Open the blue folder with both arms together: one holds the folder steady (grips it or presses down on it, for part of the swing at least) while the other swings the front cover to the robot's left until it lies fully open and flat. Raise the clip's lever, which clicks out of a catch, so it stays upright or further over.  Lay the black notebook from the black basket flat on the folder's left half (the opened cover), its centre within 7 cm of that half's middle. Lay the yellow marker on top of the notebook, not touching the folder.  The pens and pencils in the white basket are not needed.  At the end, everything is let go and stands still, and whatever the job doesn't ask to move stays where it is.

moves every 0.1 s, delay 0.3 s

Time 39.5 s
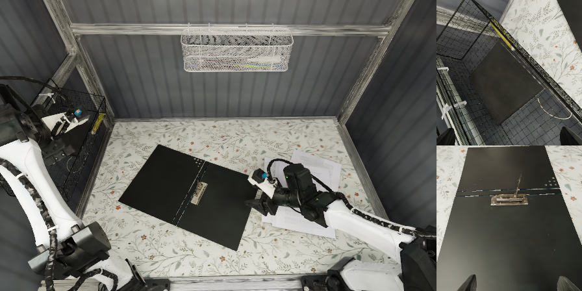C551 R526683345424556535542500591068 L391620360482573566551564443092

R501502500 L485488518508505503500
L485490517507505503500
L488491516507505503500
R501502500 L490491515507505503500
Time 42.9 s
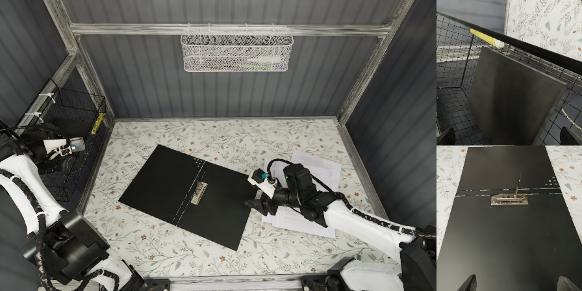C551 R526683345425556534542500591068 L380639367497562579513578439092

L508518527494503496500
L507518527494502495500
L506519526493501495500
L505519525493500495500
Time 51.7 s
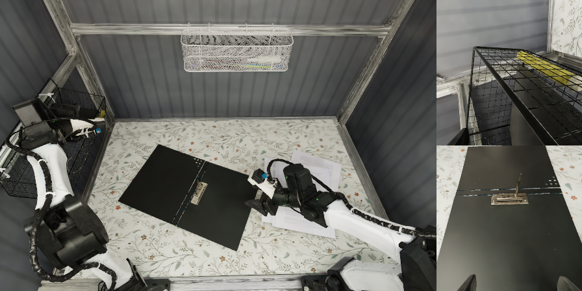C551 R526683345425556534542500591068 L386636395494541591488590459054

L492500494484489507462
L493501493487491505484
L495495498495494504490
L495497497498496503490
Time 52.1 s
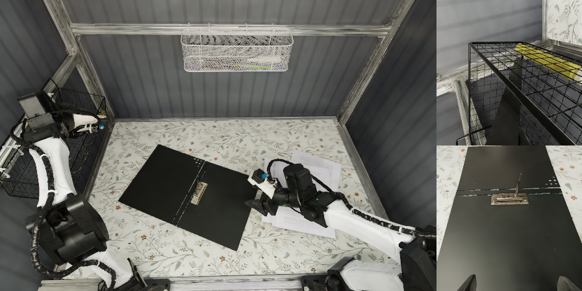C551 R526683345425556534542500591068 L386636395485551584485583447011

L495497497499496503490
L495496497499496502490
L495496497499497502490
L495496497500497502490
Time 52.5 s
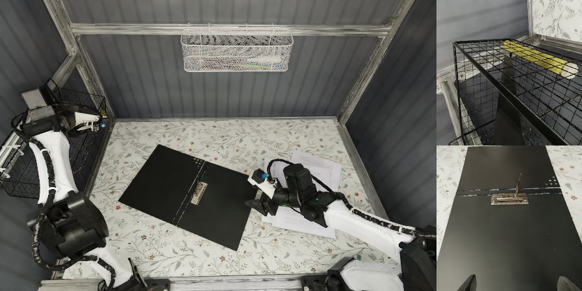C551 R526683345425556534542500591068 L386635395482554582485581443011

L497496498
L498497498
L498496498
L498496498
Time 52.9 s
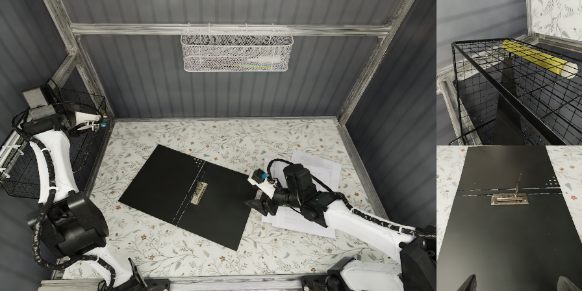C551 R526683345425556534542500591068 L386635395481555581484580442011

L498496498
L498497498
L498497498
L498497498
L499497498
L499497499
L500498499
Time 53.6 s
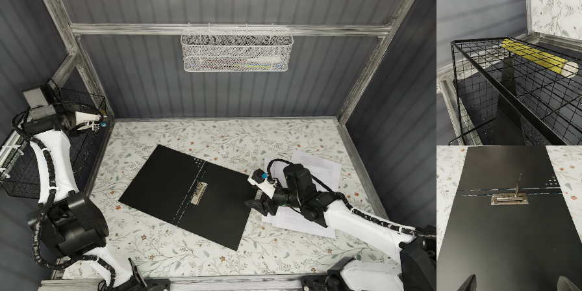C551 R526683345425556534542500591068 L386635395480555581484580442011

L500498499
L500498499
L500497499
L500498499
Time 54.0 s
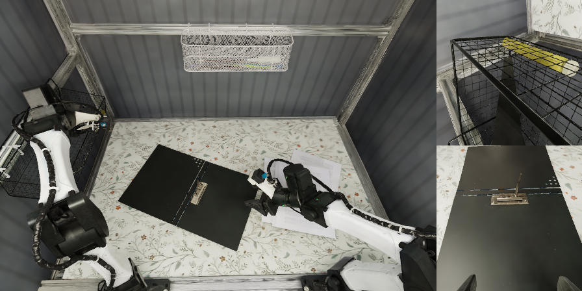C551 R526683345425556534542500591068 L385635395480555581485580442011

L500498499
L500498500
L500498500
L500498500
L500498500
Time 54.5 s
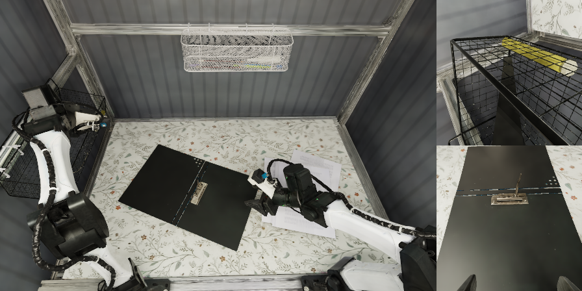C551 R526683345425556534542500591068 L386635395479555581485580442011

L504487494507504499490
L508475488514507498490
L514464485521510498490
L519453488526512500490
L525445496530514503490
L528442501531516506490
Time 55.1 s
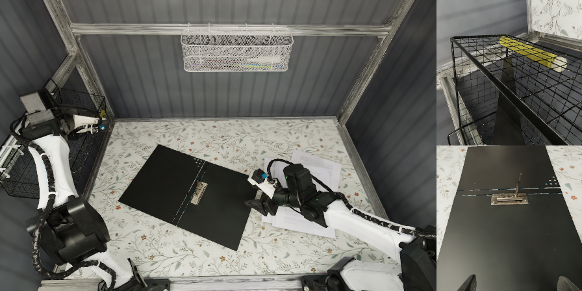C551 R526683345425556534542500591068 L386634390481551584486583446011

L523454506524514505490
L517469508516511503490
L526486506510509502490
L538500501506508502490
